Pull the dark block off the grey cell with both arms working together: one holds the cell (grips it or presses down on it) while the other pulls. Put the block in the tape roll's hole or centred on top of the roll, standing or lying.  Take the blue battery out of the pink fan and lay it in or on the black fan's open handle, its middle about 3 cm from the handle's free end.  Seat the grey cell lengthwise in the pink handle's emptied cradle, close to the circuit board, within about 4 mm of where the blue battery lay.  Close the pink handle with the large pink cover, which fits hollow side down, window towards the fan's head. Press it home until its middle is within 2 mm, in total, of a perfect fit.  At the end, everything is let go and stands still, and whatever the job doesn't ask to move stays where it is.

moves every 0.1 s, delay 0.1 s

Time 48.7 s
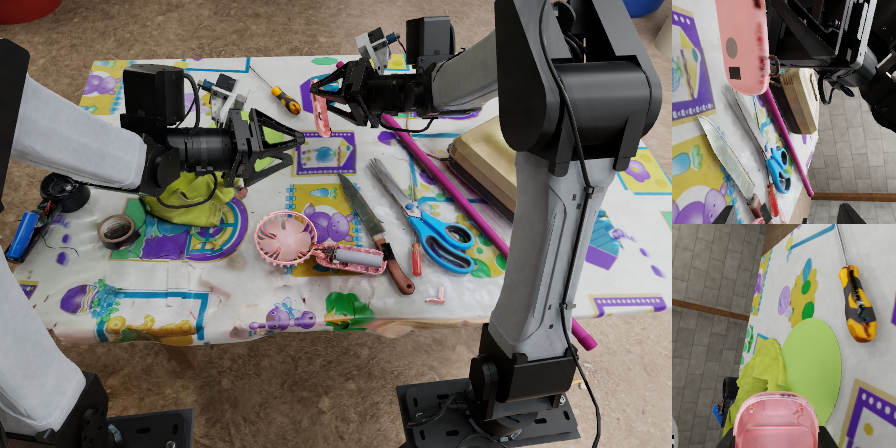C555 R506610391409527530533592519040 L497610361592521533527405486055

R504472500495495517500 L504478531499499483500
R504477499494495515500 L503477528499499484500
R505479499494495514500 L502481531499498484500
R505481500497496510500 L500487523499499488500
R505481500499496509500 L500488519499499490500
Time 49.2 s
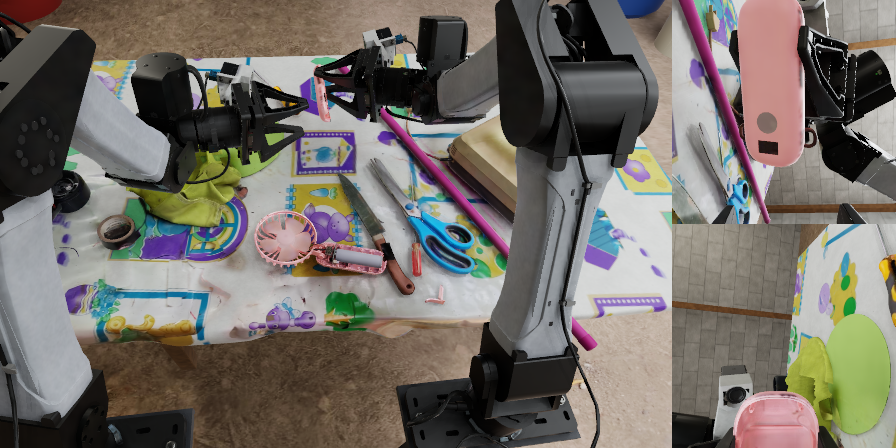C555 R507605391404514525516598507040 L499607371594506534509401494055

R505482500500496508500 L500487518500499491500
R505483501500496507500 L500489518501499492500
R506484501500496506500 L499493516500499493500
R506483502501496505500 L499495515500498494500
R506483503502497505500 L499494515501498494500
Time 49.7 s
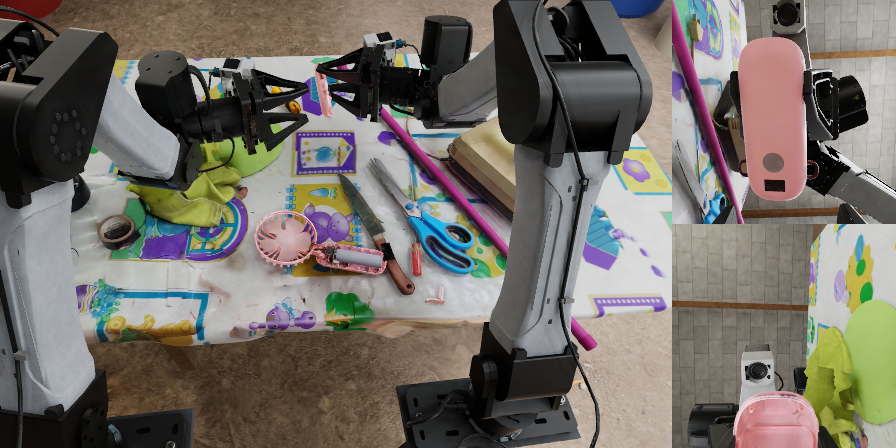C555 R507604390403509521509600499040 L500605375594499535500400498055

R505482504503497505500 L499495515501498494500
R505483503503497505500 L499496515501498494500
R505484503505498503500 L499497512501498496500
R505484504506499502500 L498497509502498497500
R505485504507499501500 L498497507502498498500
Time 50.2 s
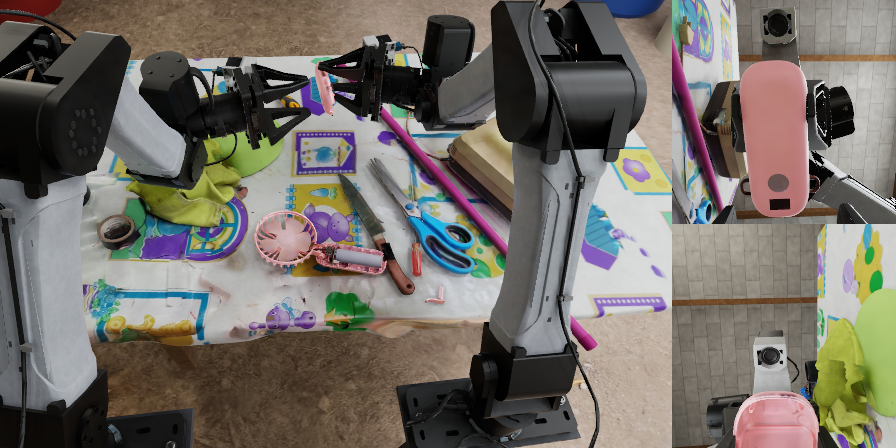C555 R507603390402506518505600495040 L500604378594495534494400501055

R505485504507499501500 L498498507503498499500
R505485504507499501500 L498500508503498499500
R505488504507500501500 L498500508503498499500
R503491502505500501500 L498500507502498500500
R500494500503500500500 L498501504
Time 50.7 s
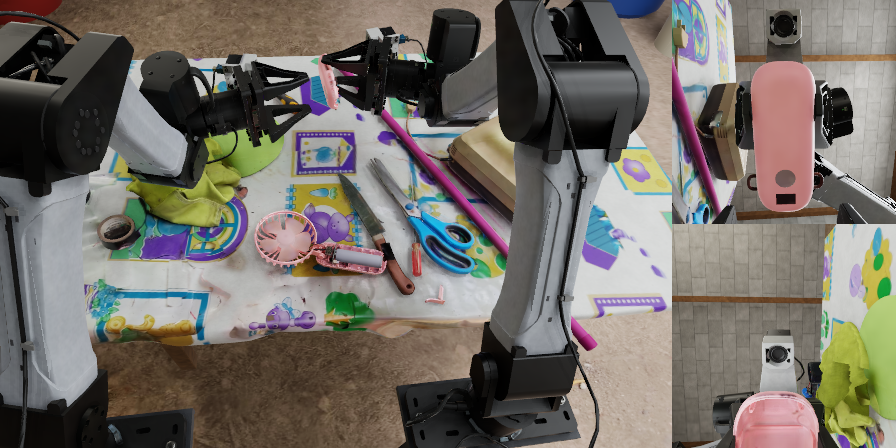C555 R509600391402504518504600500040 L500604379594494535493400499055

R499497500 L498499502
R499498500 L499500502
R499498500
hold
hold
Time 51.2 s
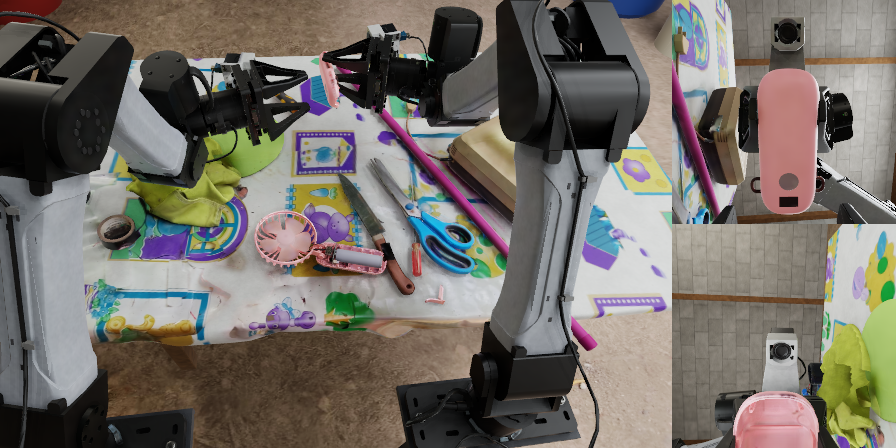C555 R509600391402503518504600501040 L500603380593493536493400498055

hold
hold
hold
R500498500
R500497500
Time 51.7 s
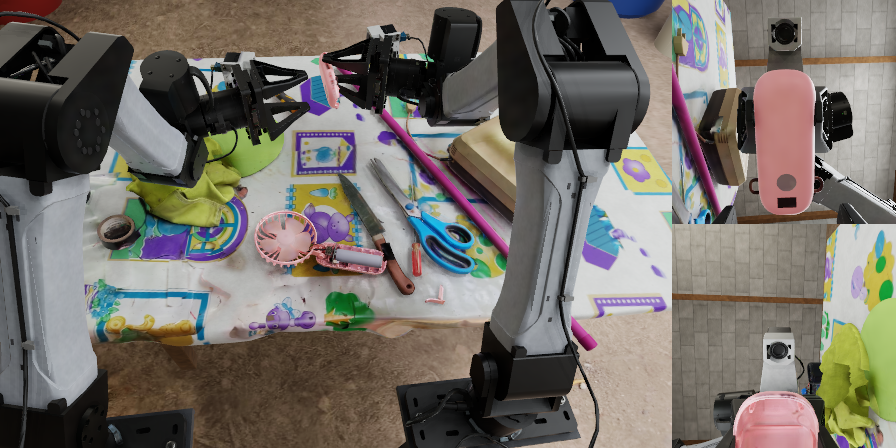C555 R509601391402504518504600500040 L500603380593493536494400498055

R500497500
R500497500
R501497500
R500498500
hold
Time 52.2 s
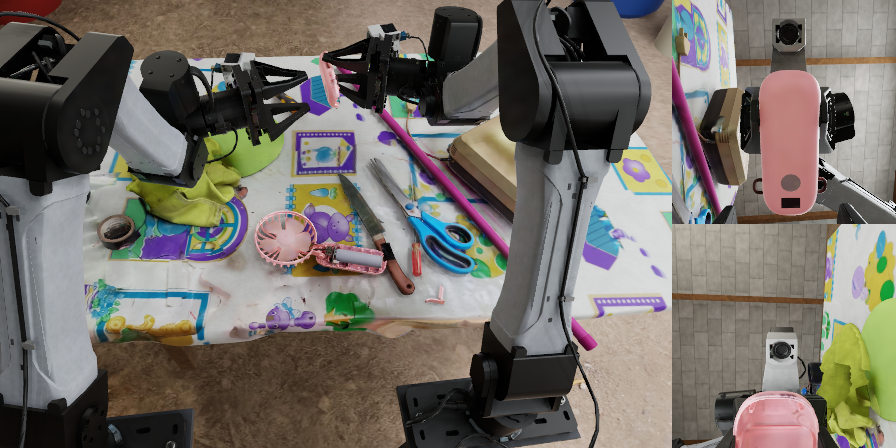C555 R509600391402504518504600501040 L500604380593494536494400498055

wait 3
L507498503500499498500
L513497506500499497500
L513496507500499497500
L515496506500499497500
L514496505500499497500
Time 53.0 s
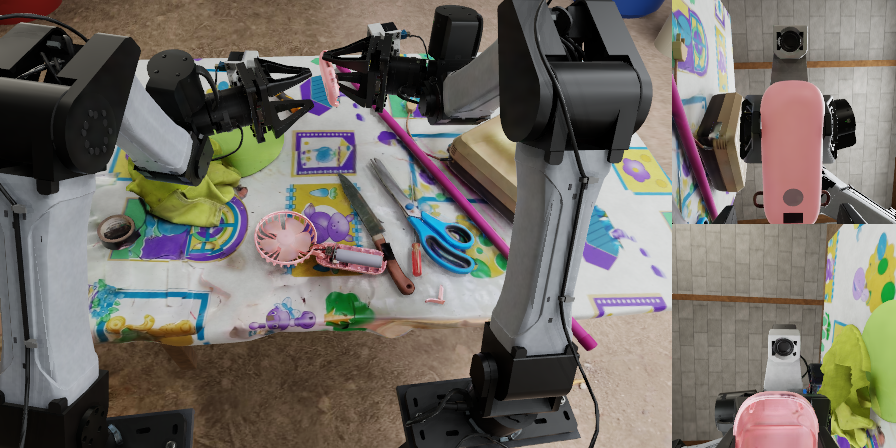C555 R509600391402504518504600501040 L502603382593493537493400498055

L512496505500499497500
L511497504
L511498503
L509497502
L510498502
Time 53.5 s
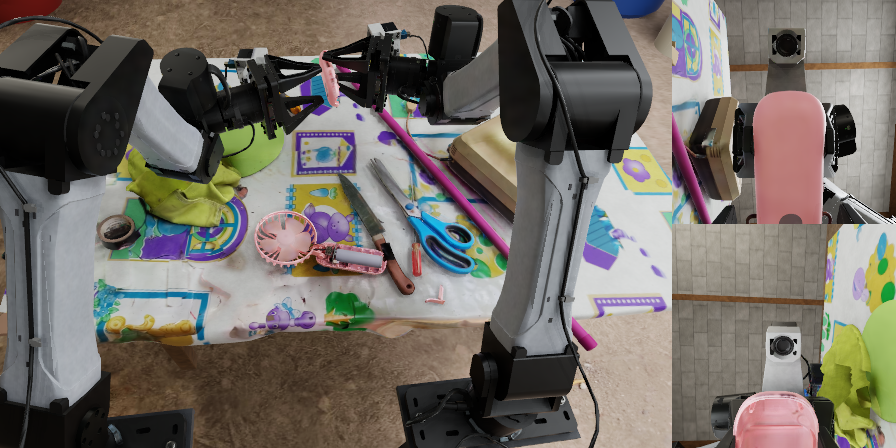C555 R509600391402504518504600501040 L505602383592491538491400497055

L510499503
L509500502
L508501501
L505502500
L504502500
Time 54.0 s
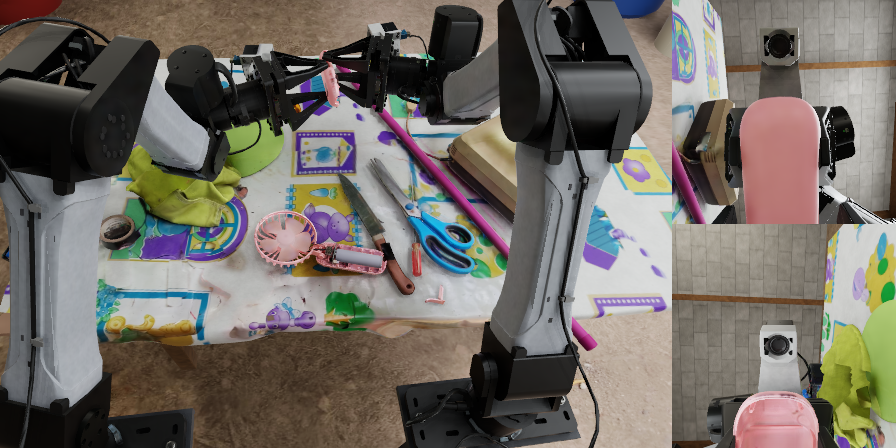C555 R509600391402504518504600501040 L507601384592490538491400496055

L504502500
L504502500
L504502500
L503502500499500499495
L501501500499500500495
L500500500500500500493
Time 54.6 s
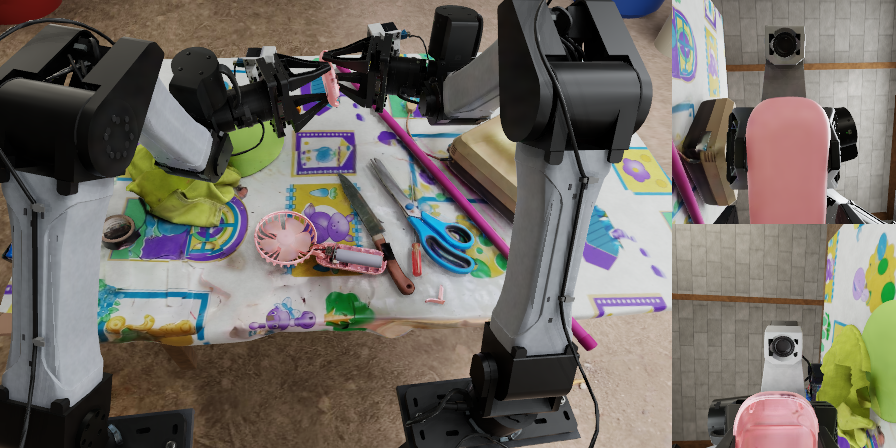C555 R509600391402504518504600501040 L508602384592490538490400498051

L500499500501500500495
hold
hold
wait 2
L500499500501500500495
L500499500501500500495
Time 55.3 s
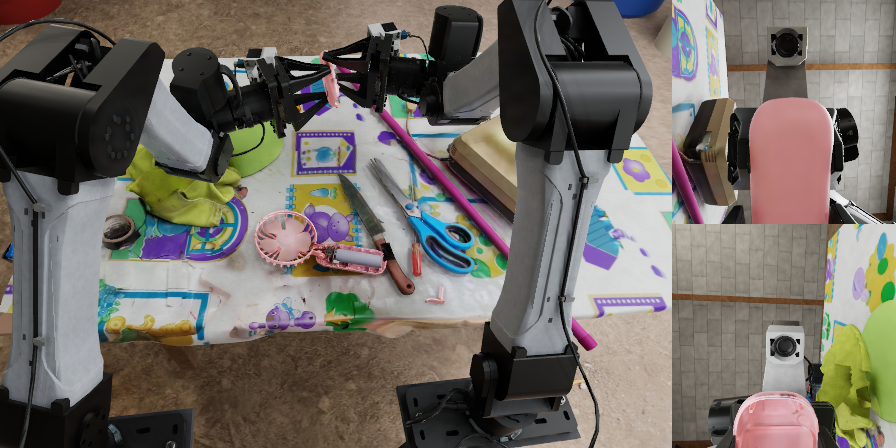C555 R509600391402504518504600501040 L508602384592490538490400498045

L500499500501500500493
L500499500501500500493
L499499500500500500493
L500499500500500500495
L500500500500500500495
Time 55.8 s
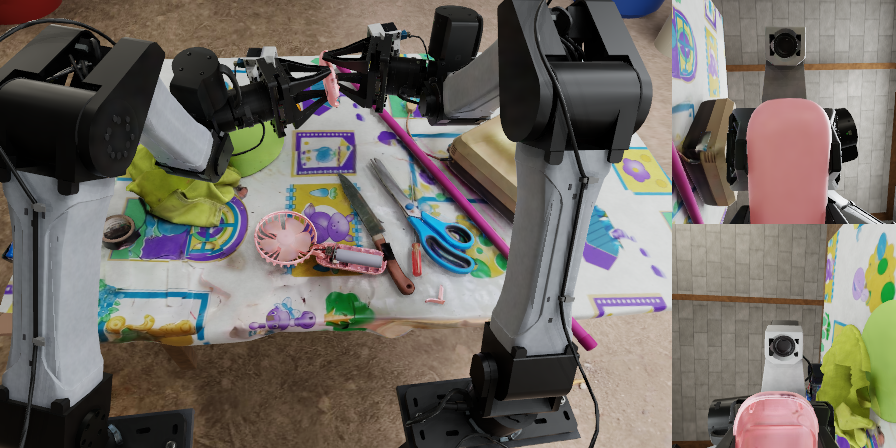C555 R509600391402504518504600501040 L508602384592490538490400498039

L500500500500500500506
hold
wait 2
R500500500500500500518
R500500500500500500518
R500500500500500500512
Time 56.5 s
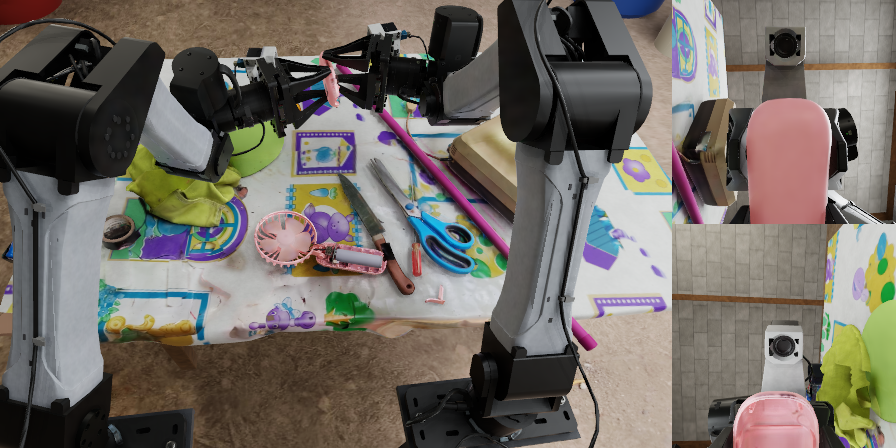C555 R509600391402504518504600501057 L508602384592490538490400498040

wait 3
R508500499 L493500497
R516499497 L485501494
R522499495 L484506484504498506500
R526497494 L485510474508496512500
R518495494 L492507469512496518500
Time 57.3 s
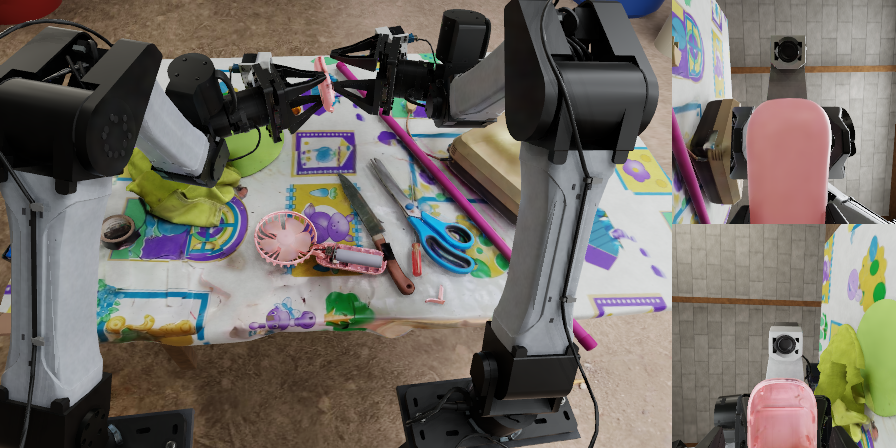C555 R514601391402504520504600500057 L505608381591495540495400499040

R508494494 L499498470517496521500
R501496494500497501500 L502497474519497524500
R500497495 L505506474517498526500
R500498495 L505514474515500527500
R499497496 L503518474513501528500
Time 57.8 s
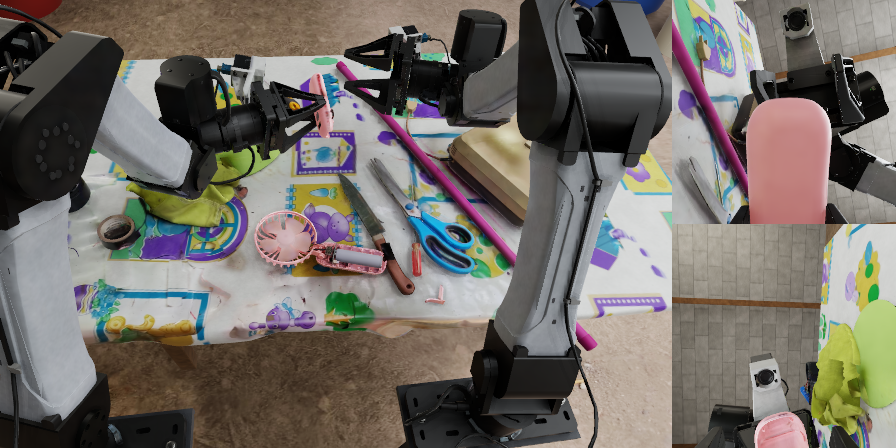C555 R517600390402503520504600501057 L506606371590510543521404479040

R499498497 L501519474512503528500
R499497498 L501518473511505528500
R500497499 L500517472511507528500
R500498500 L500518471510508528500
R500498500 L500518471510510528500
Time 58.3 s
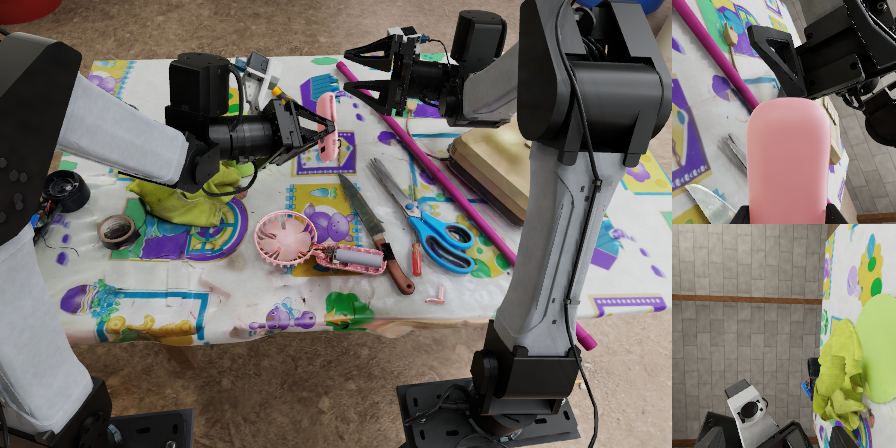C555 R517600390402503518503600500057 L507610364585532542548420464040

L499517471509511528500
L499515473509513527500
L499510475510514526500
L499506477510515525500
L499506476510516524500
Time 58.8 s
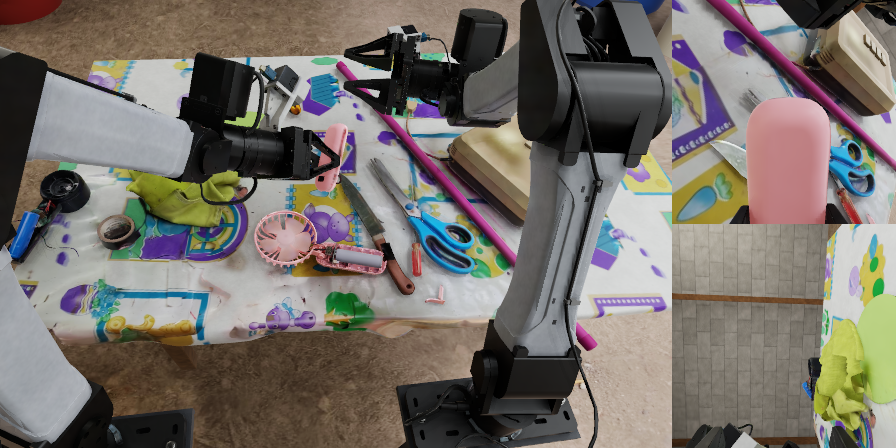C555 R517599390402503518503600501057 L509616356577554535563443448040

L499505476509517524500
L498506475508518523500
L497505475508519523500
L496504475507520522500
L496503475506521521500
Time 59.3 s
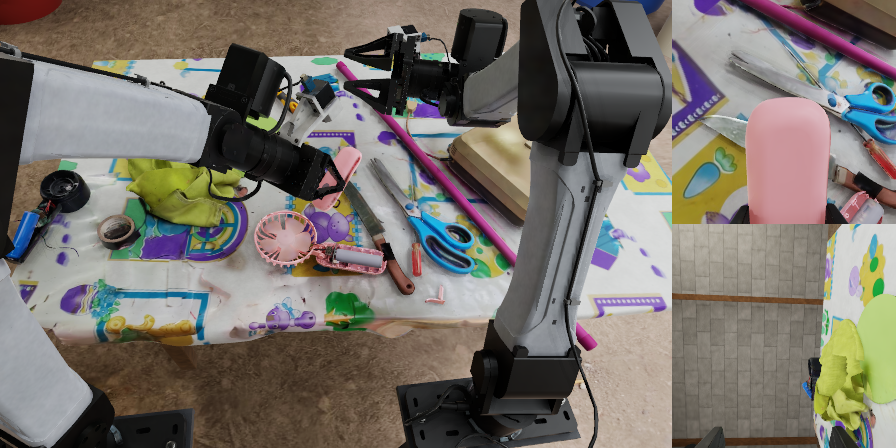C555 R517599390402503518503600501057 L511619349566571525563467429040

L497503475506521521500
L496505475505522520500
L495508474503523520500
L494510474502523520500
L494512474501523520500
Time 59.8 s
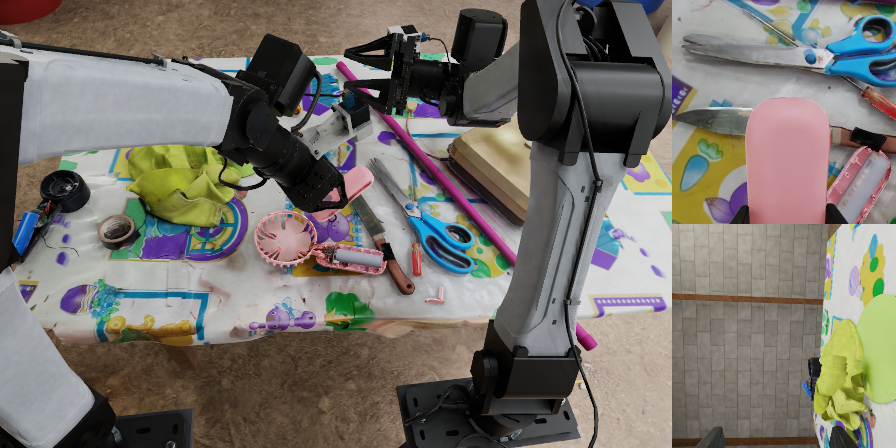C555 R517599390402503518503600501057 L513618344554582518547488412040

L494515473499524520500
L493514473498524520500
L493513474498524519500
L492512473498525519500
L491509477497518514500
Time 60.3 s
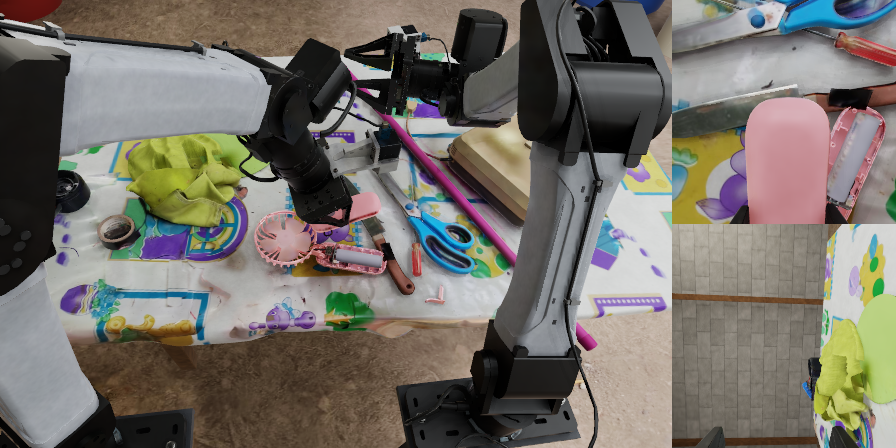C555 R517599390402503518503600501057 L515622338539592507521499402040

L491508479496517513500
L490507480496516512500
L493507480496516512500
L493507479495516512500
L493507479495516512500
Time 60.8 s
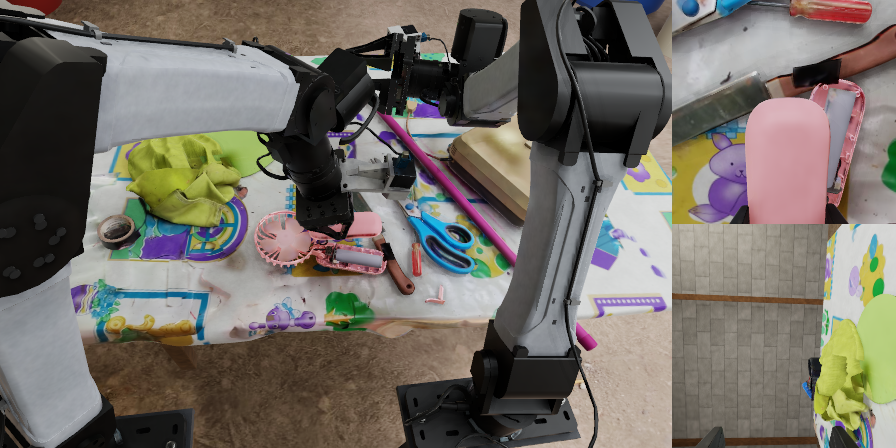C555 R517599390402503518503600501057 L516624334528596502501502400040

L492506479494516512500
L491505481494513510500
L490503483494509507500
L490502486495505505500
L491502487495503504500
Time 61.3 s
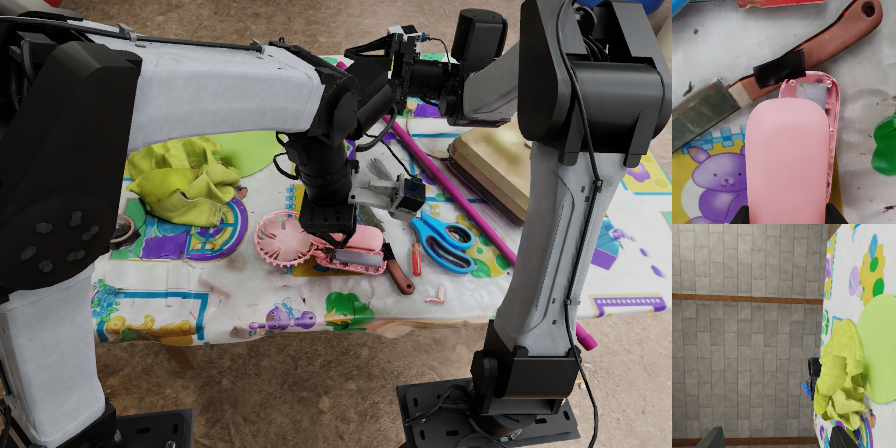C555 R517599390402503518503600501057 L516625331520598498487501401040

L492501488495502503500
L492501488495501503500
L494501489495501502500
L496501492496500502500
L498500494
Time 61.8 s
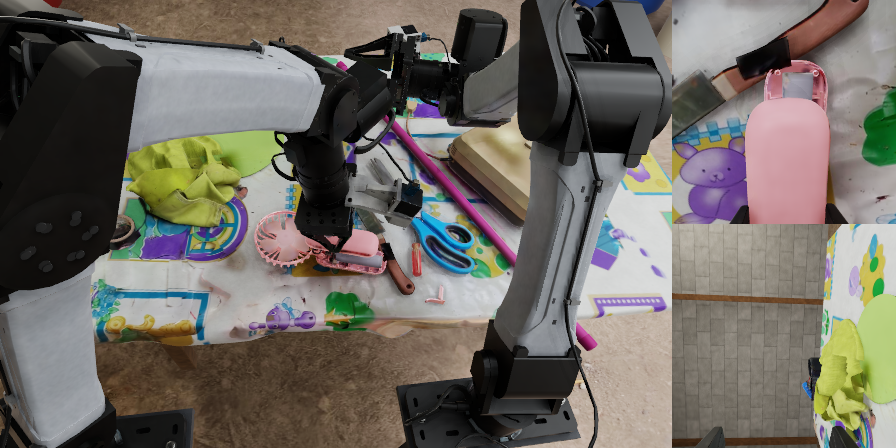C555 R517599390402503518503600501057 L514626329518598495486498401040

L500500496
L501500498
L502500500
L502500500
hold
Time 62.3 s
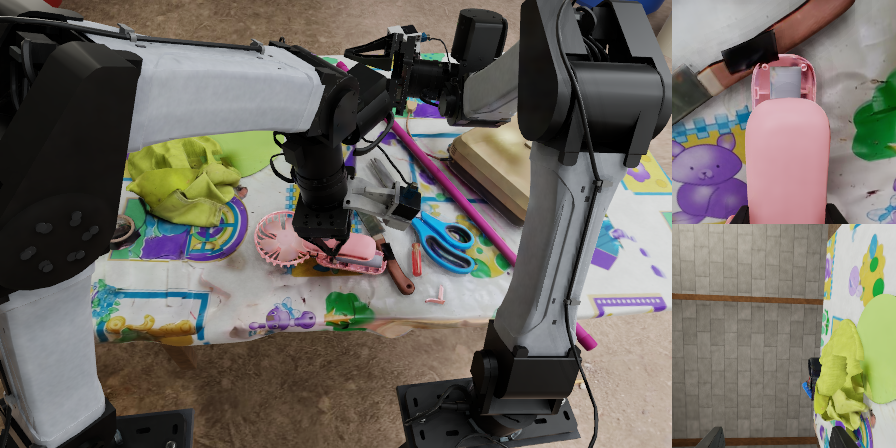C555 R517599390402503518503600501057 L514626328517598494486496401040

L507502499
L511504499500499500500
L514506499500498500500
L513507500499497500500
L510505502500496500500
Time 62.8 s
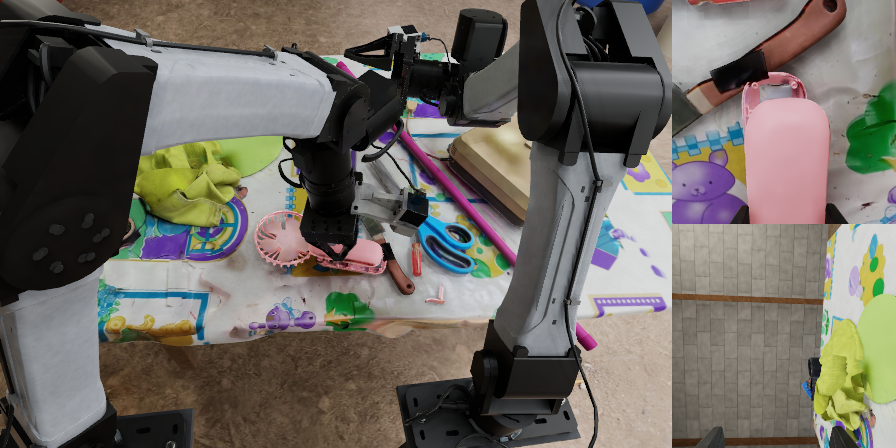C555 R517599390402503518503600501057 L517627326516598492485494401040

L506505504500496500500
L505506504501497500500
L503506505
L503506505
L502506504
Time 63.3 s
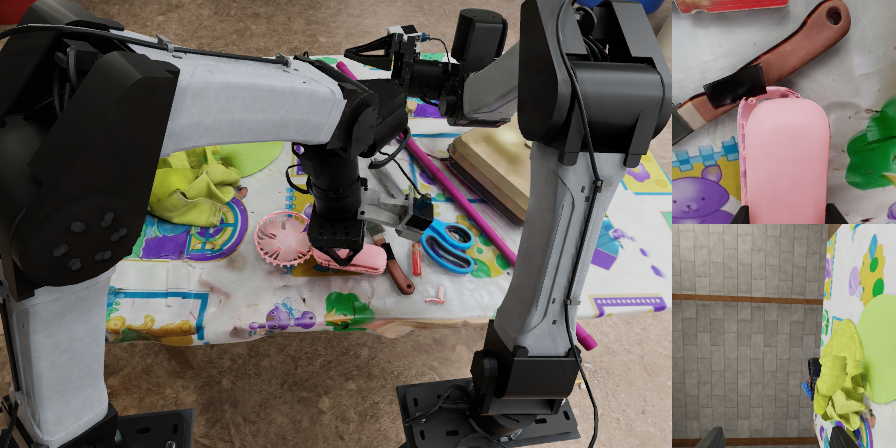C555 R517599390402503518503600501057 L518629326516598491487494401040

L501507504
L501508503
L500509502
L499508501
L499507501
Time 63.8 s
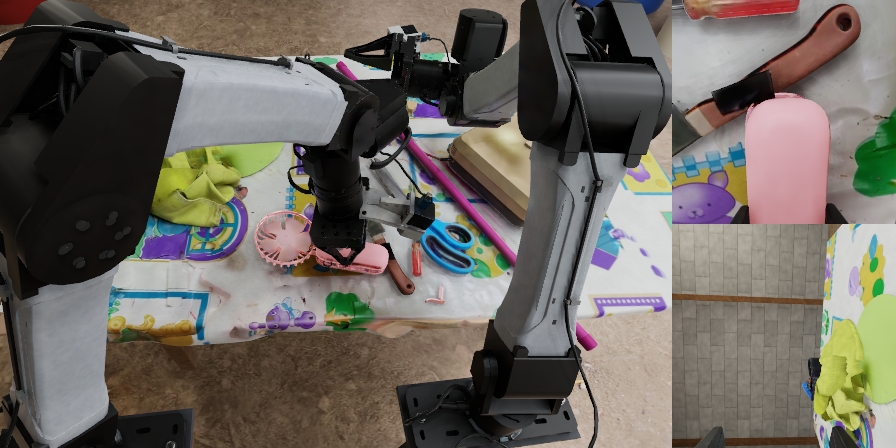C555 R517599390402503518503600501057 L519630327517598492487495401040

L498506500
L498506500
L498506500
L498506500
L498504501
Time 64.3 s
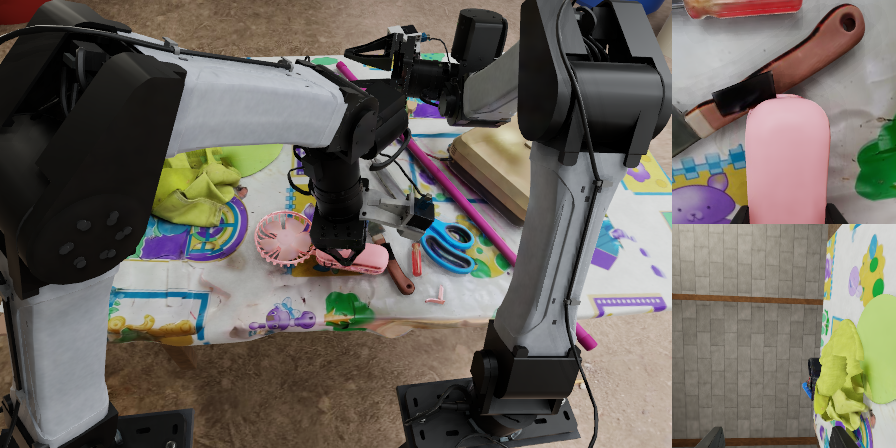C555 R517599390402503518503600501057 L519630327517598493488495401040

L498503500
L499502500
L498501500
hold
hold
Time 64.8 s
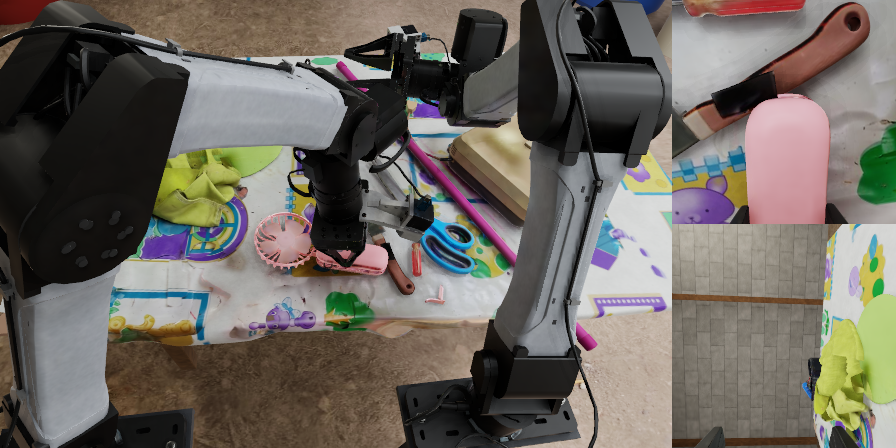C555 R517599390402503518503600501057 L519631327517598493488495401040

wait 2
L499503500
L499505500
L499507500
L499508500
L499507500
L499506500
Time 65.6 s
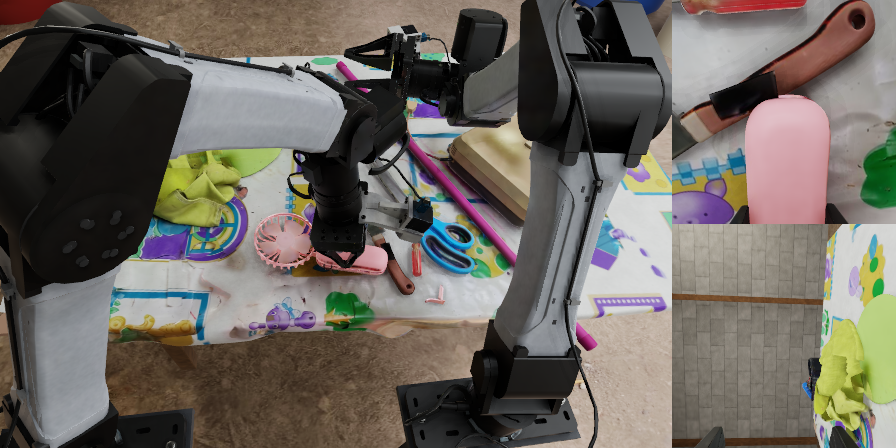C555 R517599390402503518503600501057 L519632327517598493488495401040

L499504500
L499502500
L499502500
L499502500
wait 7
L500501500500500500490
L500500500
L500500500500500500517
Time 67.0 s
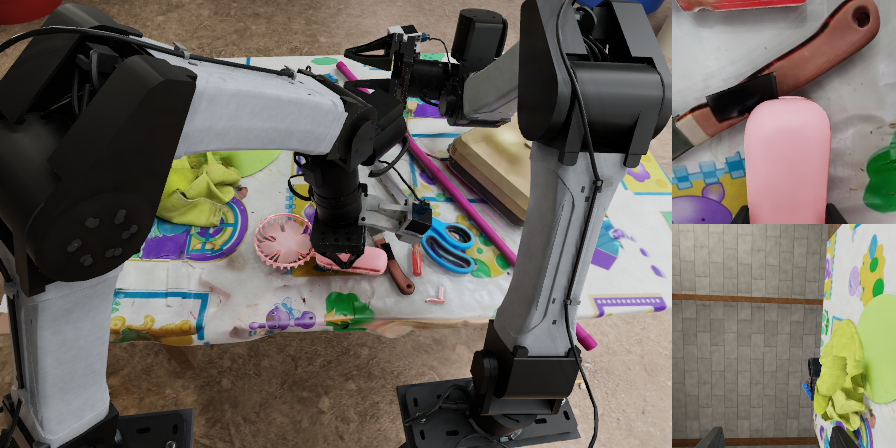C555 R517599390402503518503600501057 L519633327517598493488495401039

L500500500500500500517
L500499500500500500512
L503492502
L505490503502500497500
L505490503502500497500
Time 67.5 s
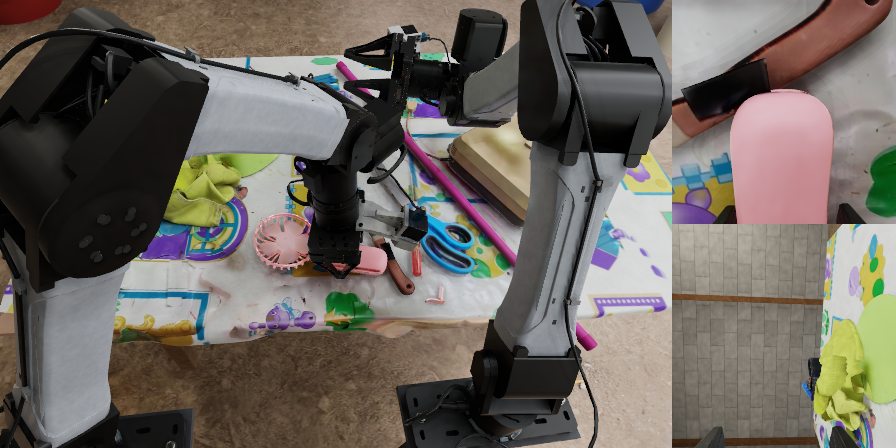C555 R517599390402503518503600501057 L517636327513599492488493401055

L505483503502500497500
L505476502501500497500
L502465503502500497500
L499457502501500497500
L494452501
L490452500
L490466498
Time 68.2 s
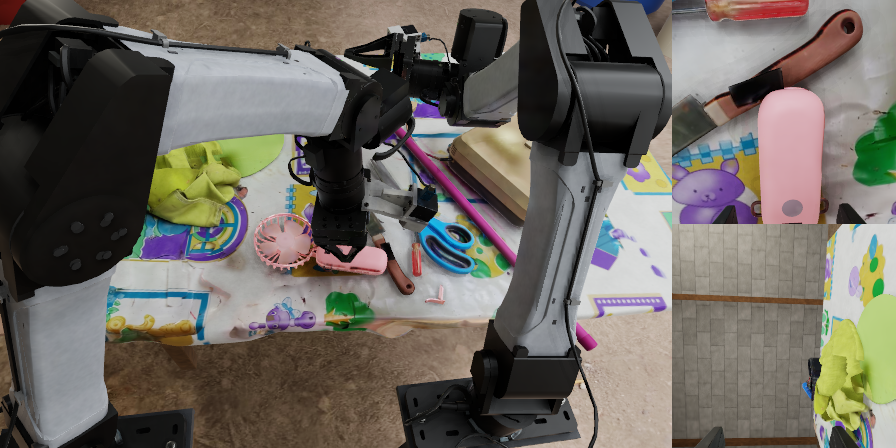C555 R517599390402503518503600501057 L519623329516599494489496401055

L491479496
L494489495
L497492497
L499492499
L500492500500502498500
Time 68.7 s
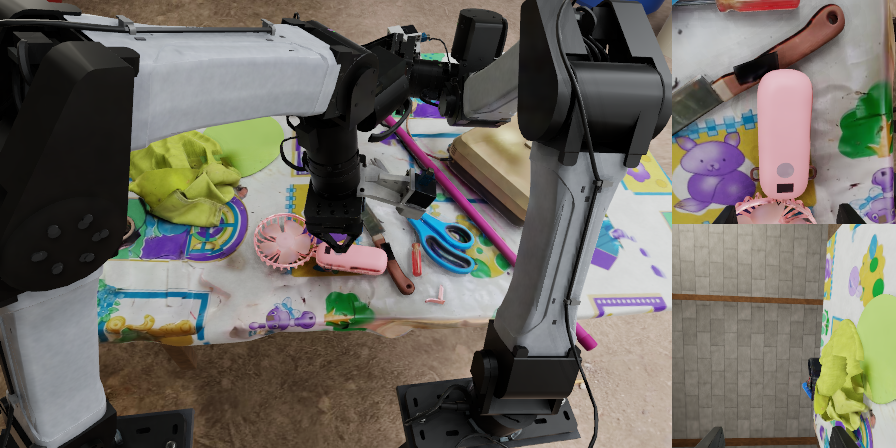C555 R517599390402503518503600501057 L516620328515599493489494401055

L500492500501502498500
L501493501
L501494501
L501498501
hold
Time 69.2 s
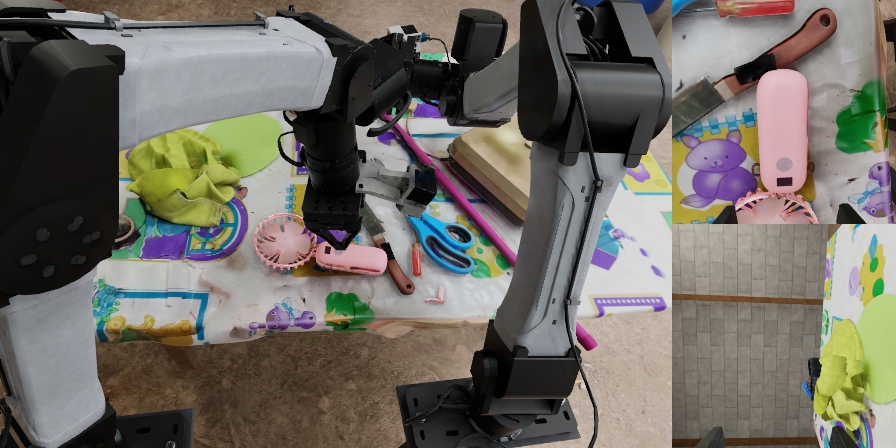C555 R517599390402503518503600501057 L516617328516598493487495401055

hold
hold
hold
hold
hold
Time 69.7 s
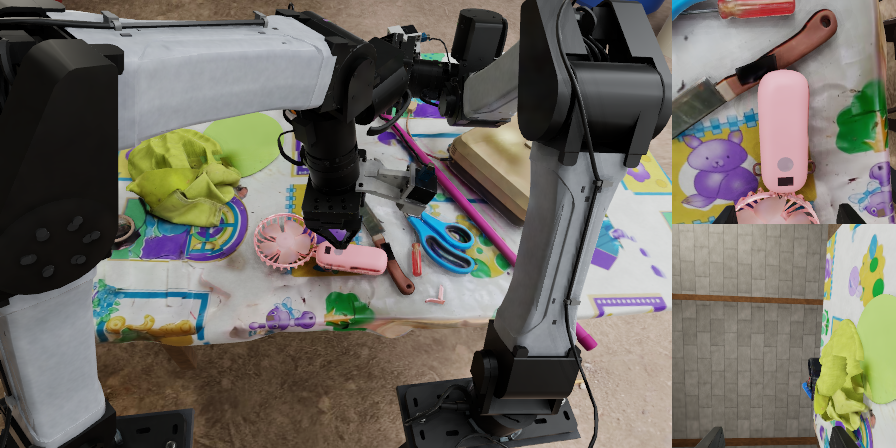C555 R517599390402503518503600501057 L516617328516598493487495401055

hold
hold
hold
hold
hold
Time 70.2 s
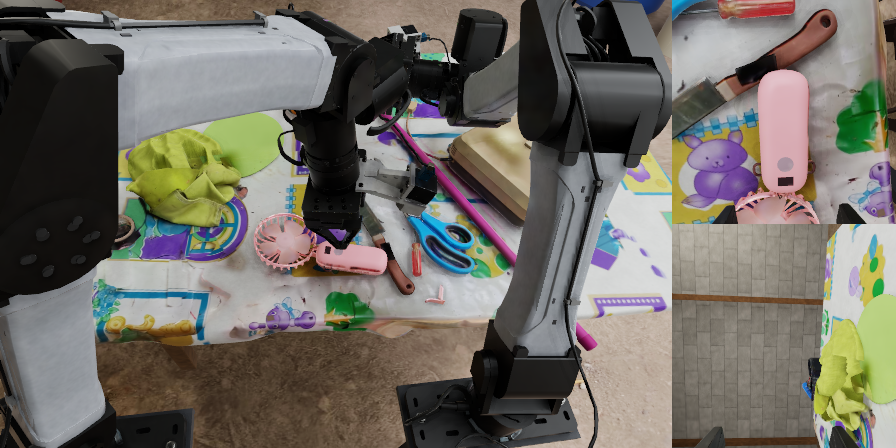C555 R517599390402503518503600501057 L516617328516598493487495401055

hold
hold
hold
hold
hold
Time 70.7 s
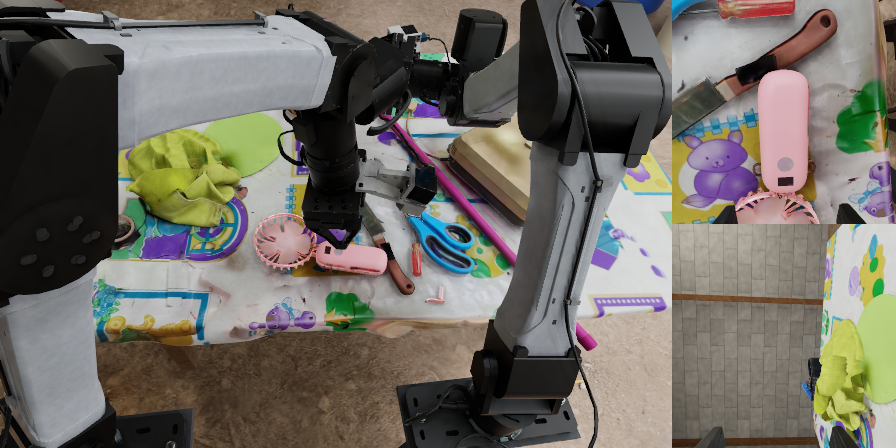C555 R517599390402503518503600501057 L516617328516598493487495401055

done
